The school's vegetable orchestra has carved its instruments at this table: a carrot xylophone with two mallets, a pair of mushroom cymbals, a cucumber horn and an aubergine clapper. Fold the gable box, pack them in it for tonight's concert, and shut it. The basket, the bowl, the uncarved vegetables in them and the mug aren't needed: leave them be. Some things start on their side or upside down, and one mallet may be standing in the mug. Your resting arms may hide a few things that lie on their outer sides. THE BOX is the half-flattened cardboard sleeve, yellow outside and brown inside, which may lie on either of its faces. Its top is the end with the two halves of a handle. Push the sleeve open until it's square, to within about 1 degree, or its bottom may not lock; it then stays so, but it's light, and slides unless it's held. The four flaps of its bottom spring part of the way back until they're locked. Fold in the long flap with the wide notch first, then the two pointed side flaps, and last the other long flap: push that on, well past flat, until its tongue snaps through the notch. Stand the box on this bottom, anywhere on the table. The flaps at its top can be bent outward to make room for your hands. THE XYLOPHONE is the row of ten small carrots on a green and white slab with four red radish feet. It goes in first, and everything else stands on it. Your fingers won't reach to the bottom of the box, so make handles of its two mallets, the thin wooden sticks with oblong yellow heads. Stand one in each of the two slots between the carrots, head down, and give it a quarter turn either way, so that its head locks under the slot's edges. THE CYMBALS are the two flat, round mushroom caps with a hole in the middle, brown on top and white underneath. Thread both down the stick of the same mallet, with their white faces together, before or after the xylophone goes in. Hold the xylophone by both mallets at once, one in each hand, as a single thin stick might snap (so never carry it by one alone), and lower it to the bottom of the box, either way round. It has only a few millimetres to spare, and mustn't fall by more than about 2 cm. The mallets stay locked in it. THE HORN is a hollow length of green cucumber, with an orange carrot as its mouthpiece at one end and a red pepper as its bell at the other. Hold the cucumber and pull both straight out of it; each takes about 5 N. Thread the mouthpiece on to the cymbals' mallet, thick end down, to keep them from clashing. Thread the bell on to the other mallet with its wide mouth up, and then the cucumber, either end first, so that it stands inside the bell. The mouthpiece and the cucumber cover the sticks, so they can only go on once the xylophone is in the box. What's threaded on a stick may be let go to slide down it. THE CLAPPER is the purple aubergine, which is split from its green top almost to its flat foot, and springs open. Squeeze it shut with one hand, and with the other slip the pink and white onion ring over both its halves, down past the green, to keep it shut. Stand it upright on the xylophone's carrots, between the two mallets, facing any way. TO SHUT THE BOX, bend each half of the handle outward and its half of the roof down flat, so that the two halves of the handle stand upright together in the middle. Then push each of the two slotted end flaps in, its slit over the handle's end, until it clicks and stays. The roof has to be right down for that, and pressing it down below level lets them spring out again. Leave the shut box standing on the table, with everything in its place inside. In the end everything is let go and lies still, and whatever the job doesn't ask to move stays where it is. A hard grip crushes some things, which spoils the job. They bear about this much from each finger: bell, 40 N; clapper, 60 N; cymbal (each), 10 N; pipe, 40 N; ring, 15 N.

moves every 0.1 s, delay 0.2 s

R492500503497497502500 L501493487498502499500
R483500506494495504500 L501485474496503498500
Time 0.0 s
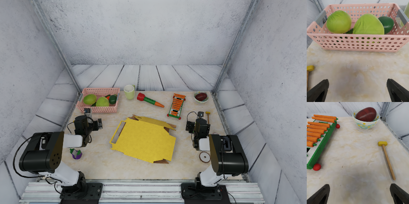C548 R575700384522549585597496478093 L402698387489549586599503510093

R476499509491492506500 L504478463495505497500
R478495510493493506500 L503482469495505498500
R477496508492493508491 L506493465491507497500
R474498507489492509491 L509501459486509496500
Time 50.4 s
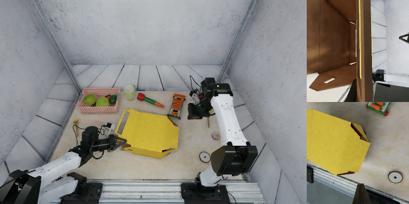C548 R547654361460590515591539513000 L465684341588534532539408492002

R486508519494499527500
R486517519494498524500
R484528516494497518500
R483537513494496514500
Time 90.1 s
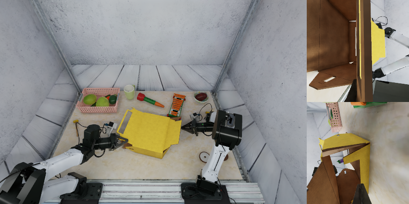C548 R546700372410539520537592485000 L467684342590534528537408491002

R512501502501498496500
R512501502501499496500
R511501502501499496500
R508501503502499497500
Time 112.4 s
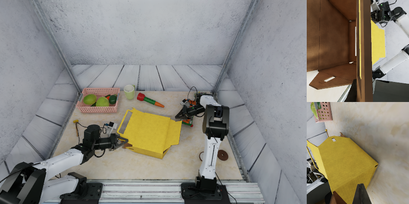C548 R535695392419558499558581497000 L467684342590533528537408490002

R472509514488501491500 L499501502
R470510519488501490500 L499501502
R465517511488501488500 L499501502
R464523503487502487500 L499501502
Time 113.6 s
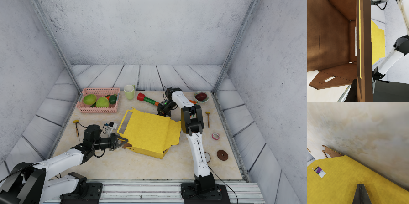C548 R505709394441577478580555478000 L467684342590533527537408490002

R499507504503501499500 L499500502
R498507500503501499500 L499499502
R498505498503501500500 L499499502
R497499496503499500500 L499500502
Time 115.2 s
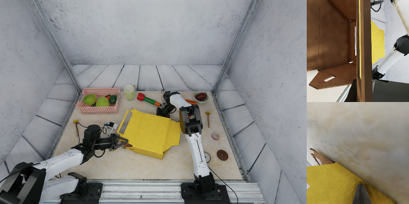C548 R505715393442579479581556484000 L467685341590533527537407491002

R492494480494496501500 L499500503
R493494481494496501500 L498500504
R493494482494497501500 L498500504
R493494482494497501500 L498500504
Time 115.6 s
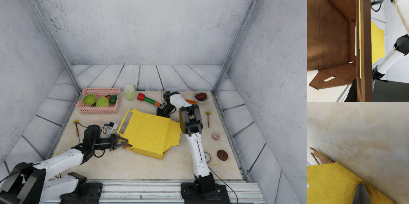C548 R505714393442579479581556485000 L467684341590533526537407491002

R492495484494498501500 L498500505
R492495485495498501500 L498500505
R492496487496498501500 L498500505501497501498
R493496490496499501500 L498500506501497501498
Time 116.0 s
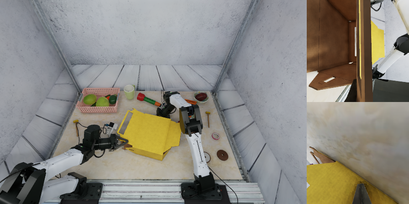C548 R505714391443579476582555485000 L467684341591533526537407491002

R494497491497499502500 L498500506501497501498
R494497492497499502500 L498500506501497501498
R494497492497499502500 L498500506501497501498
R495497494 L498500507501497501498
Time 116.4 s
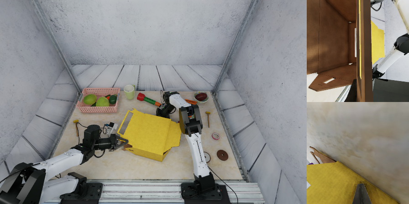C548 R505714390443578475582555485000 L467684340591533525536407491002

R495497496 L498500507501496501498
R497498498 L498500507501496501498
R498498501 L498499507501496501498
R500498503 L498500507501496501498
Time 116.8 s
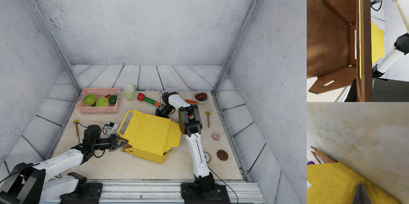C548 R504713388443578472582555485000 L467684340591533525536407491002

R500498503 L498500507501496501498
R500499503 L498500507501496501498
R500498503 L498500507501496501498
R500499503 L498500507501496501498
R500499503 L498500507501496501498
R500499503 L498500507501496501498
R500499503 L498500507501496501498
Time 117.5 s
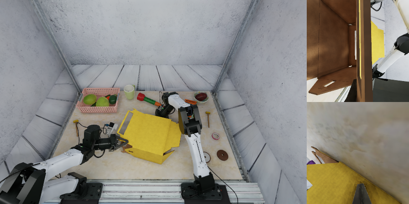C548 R503713387443577472582555485000 L467684340591533525536407491002

R501499503 L498500507501496501498
R501500503 L498500507501496501498
R501500503 L498500507501496501498
R504497508 L498500506501497501498
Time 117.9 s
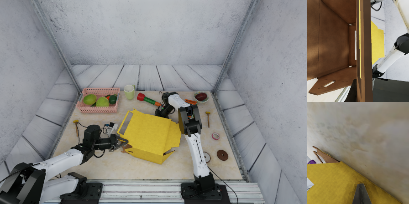C548 R503713387442577472581556484000 L467684340591533525536407491002

R506494514501501499500 L499501504
R508491518502501499500 L499501502501499501498
R511497521503501498500 L500501501
R512496520509497497500
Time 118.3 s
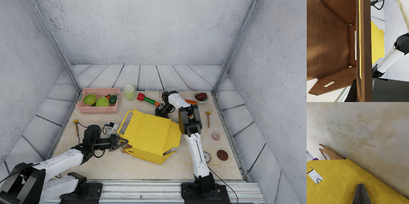C548 R501707389439574472579559484000 L467684340591533525536407491002

R509490519515494498500
R508479521521491499500
R507469524526490500500
R508470525525492500500
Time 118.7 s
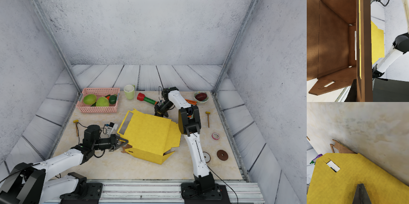C548 R501702389438573471578562490000 L467684340591533525536407490002

R507464525528492500500
R506461526529491500500
R506469525526493499500
R506465526528493499500
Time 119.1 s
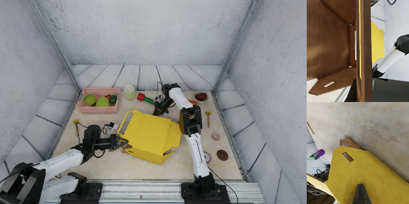C548 R500692391436574477574566507000 L467684340591533525536407490002

R506463524529492499500
R507470525526494498500
R508468522528492498500
R510469518529491497500
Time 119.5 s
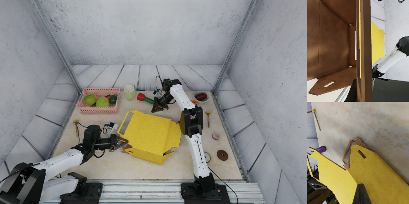C548 R498682393434574484570567525000 L467684340591533525536407490002

R514471511532489497500
R516473506534487497500
R521483500534486495500
R524491501536485495500
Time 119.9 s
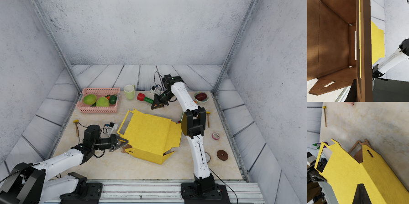C548 R499673389433573487563565542000 L467684340591533525536407490002

R526500498536484494500
R527503497536484493500
R527502498537483493500
R527502497537483493500
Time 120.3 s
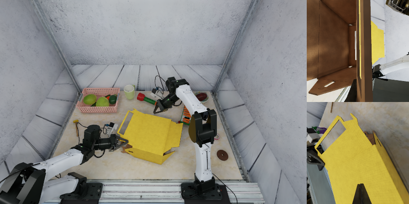C548 R503671377434574489552556565000 L467684340591533525536407490002

R527502496536483492500
R528503495535483492500
R528504495535483492500
R529505494534483491500
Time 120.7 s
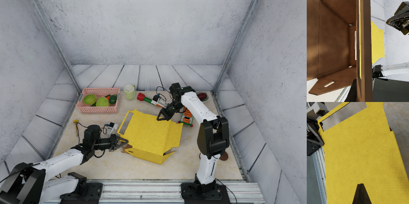C548 R508670365435576492536540584000 L467684340591533525536407490002

R530505493532484491500
R530504493531485491500
R525504504525490491500
R526505503521494492500
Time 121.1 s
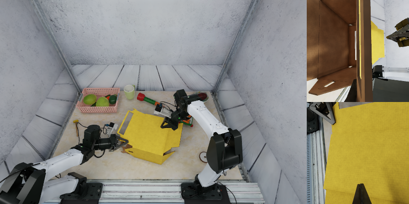C548 R513670352437577495518521596000 L467684340591533525536407490002

R528507499517497492500
R531509492515499492500
R529505493514501492500
R526505497512502492500
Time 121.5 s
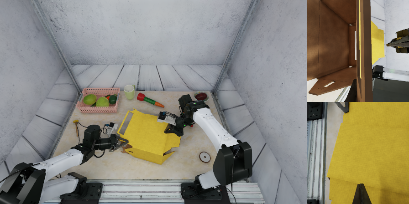C548 R518670344437578497509510599000 L467684340591533525536407490002

R523507502510503492500
R522508505508504492500
R520508508507504492500
R519507510508504492500
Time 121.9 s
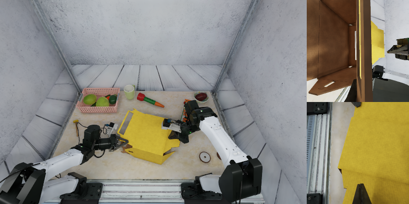C548 R522669337437578499507506600000 L467684340591533525536407490002

R518507511507504492500
R517507511507504492500
R517507511507505492500
R517507511507505492500
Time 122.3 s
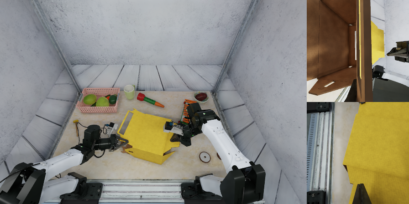C548 R524669334437578499507506600000 L467684340591533525536407490002

R517507513508505493500
R515507517508505493500
R514507518507504493500
R512507519507504492500
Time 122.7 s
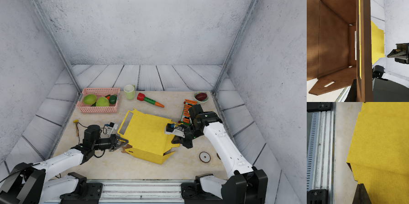C548 R525670332437578500507506600000 L467684340591533525536407490002

R512506520507504493500
R512506520507505493500
R511506519507504493500
R509505516506503494500
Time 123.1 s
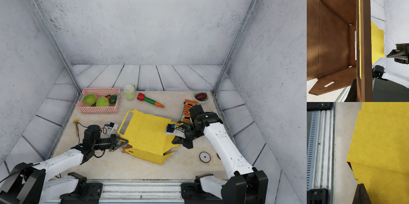C548 R526670333438578501508505600000 L467684340591533525536407490002

R506504511503502495500
R504503507502502497500
R502501504
hold
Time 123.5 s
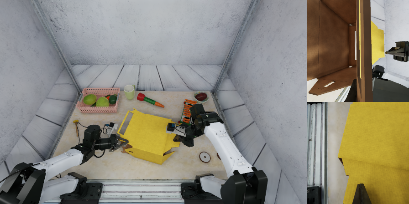C548 R528672337442581506510500599000 L467684340591533525536407490002

hold
R499498499
R499498499
R499498499
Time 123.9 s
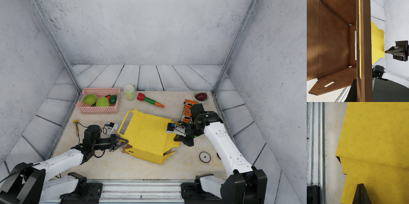C548 R528672337443582507511499599000 L467684340591533525536407490002

R499498499
R499498499
hold
hold
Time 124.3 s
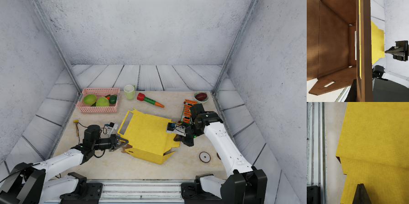C548 R528672337443582507511499599000 L467684340591533525536407490002

hold
L499503500
L499504499
L499504498
L498504498
L498504498
L498504497
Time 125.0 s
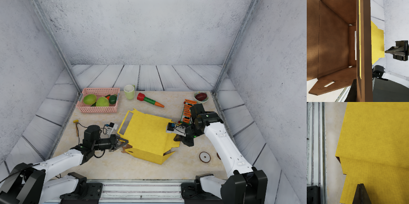C548 R528671337443582507511499599000 L467684340591533525536407490002

L498504497
L498505498
L499505499
L499505499
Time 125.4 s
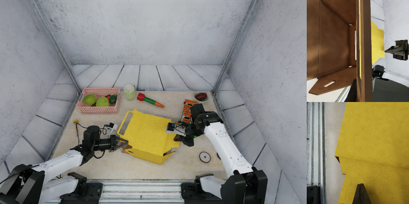C548 R528671337443582507511499599000 L467684339591532525536407489002

L499505499
L499505499
L499505499
L499505499
L499505499
L499505499
L499505499
L499505499
L499505499
L498505498
L498505498
L498505497
L498505497
L498505496
L498505496
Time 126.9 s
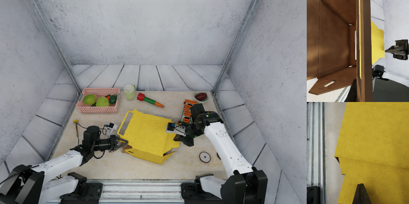C548 R528671337443582507511499599000 L467684339591532526536407489002

L498505497
L498505498
L498505498
L498505498
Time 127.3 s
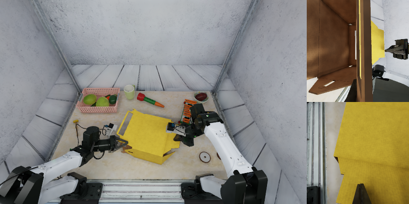C548 R528671337443582507511499599000 L467684339591532526536407488002

L498505498
L498505498
L498505498
L498505498
L498505498
L498505498
L498505498
L498505498
L498505498
L498505498498500502498
L498505498497500502498
L498504498497500503498
L499504498496500503498
L498504498496499503498
L498504498496499502498
L498504498497499502498
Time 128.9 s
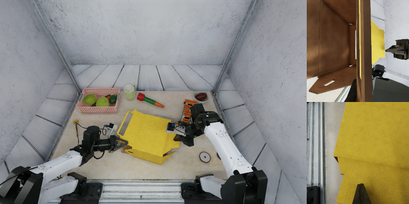C548 R528671337443582507511499599000 L467684339591534525537408490002

L499504499498499502498
L499504499498499502498
L499504499498499502498
L499504499498499502498
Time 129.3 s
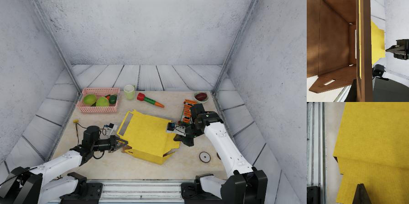C548 R528671337443582507511499599000 L467684338591534525537408490002

L499504499498499502498
L498504499498499502498
L499504499498499502498
L499504499498499502498
L498504499498499502498
L499504499498499502498
L499504499
L498504499498499502498
L499504500498499502498
L499504500
L499504501
L499504501
L499503501
L499502502
L499502502
L499501502
L499501502
L499501502
L499501502
L499501502
L499501502
L499501502
L499501502
L499501502
L499501502
L499501502
L499501502
R497510495 L499501502
R494520490 L499501502
R500529489 L499501502
R507531492498502499500 L499501502
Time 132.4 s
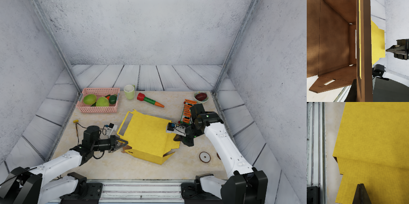C548 R527672336442581508511497599000 L467684338591534525538408490002

R511531499499503500500 L499501502
R511531500500503502500 L499501502
R506531500501502505500 L499501502
R501531500502502507500 L499501502
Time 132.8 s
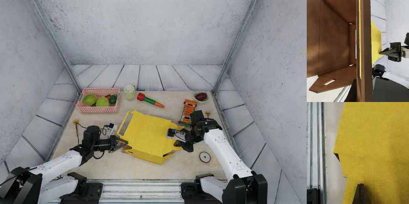C548 R530682334442581508514501599000 L467684338591534525538408490002

R495530502503502510500 L499501502
R490529504504503513500 L499501502
R486526507505504517500 L499501502
R483524508505505520500
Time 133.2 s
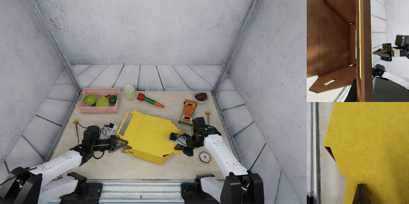C548 R530691334436576511517500599000 L467684339591534525538408490002

R477529506503503521500
R500500500500500500500
R500500500500500500500
R510500492495499492500 L504501496
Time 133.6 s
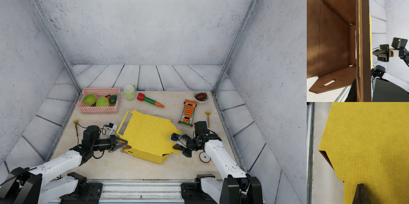C548 R527690337426563521523494597000 L466684340590535527538408491002

R510502492495499492500 L504501496
R507505493496499495500 L503501497
R505508494497500496500 L503501497
R504507496498500497500 L503501497
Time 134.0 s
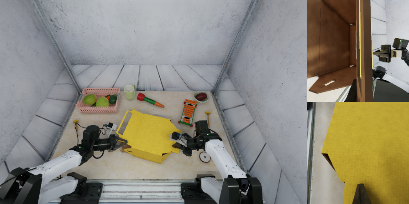C548 R528689336428567519521495598000 L466684340590535527539408490002

R504506498498500497500 L503501497
R504506498498500497500 L503501497
R503505498498500497500 L503501497
R502504499 L503501497
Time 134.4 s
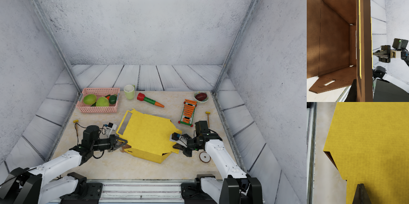C548 R529689335429568518521496598000 L466684340590535527539408490002

R501502500 L503501497
L502501497
L502501497
L503501497
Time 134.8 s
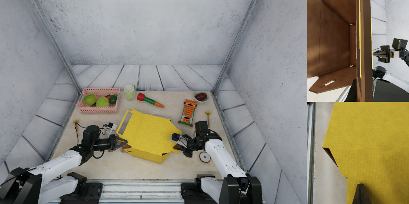C548 R529691335430570517521497598000 L466684340590535527539408490002

L503501497
R504489500 L502501497
R508479499 L502501497
R511471497 L503501497
R510471492499500500500 L503501497
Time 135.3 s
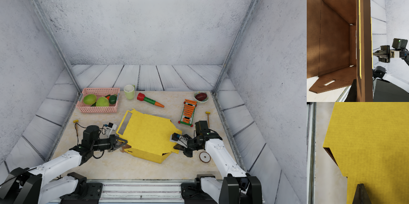C548 R531688336431570518522496598000 L466684340590535527539408490002

R507480483492501497500 L502501497
R504488476487502493500 L502501497
R505496472483506489500 L502501497
R506501470481510485500 L502501497
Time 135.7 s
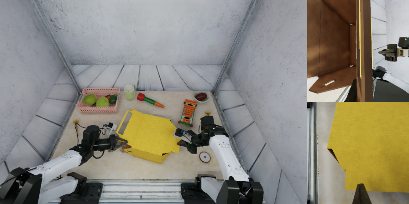C548 R534680335433572518523497597000 L466684340590535527539408490002

R508503469481514483500 L502501497
R510503470482517481500 L502501497
R512504473486521481500 L502501497
R512505475489523481500 L502501497
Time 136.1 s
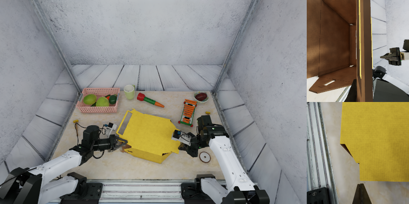C548 R535679327446584510529507595000 L466684340590535527539408490002

R511508479493526482500 L502501497
R509511483496528483500 L502501497
R508516487499530484500 L502501497
R507520491500532486500 L502501497
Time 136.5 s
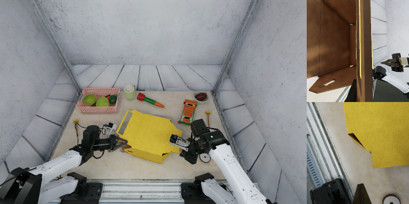C548 R535680319463592512544506590000 L466684340590535527539408490002

R505523498504534488500 L502501497
R501523504508535491500 L502501497
R497525509513536495500 L502501497
R494524513516536498500 L502501497
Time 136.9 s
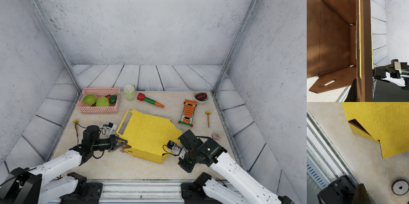C548 R535686312480596517560498580000 L466684340590535527539408490002

R492523517519535505500 L502501497
R489521519520533510500 L502501497
R491514518517526510500 L502501497
R490510517516523513500 L502501497
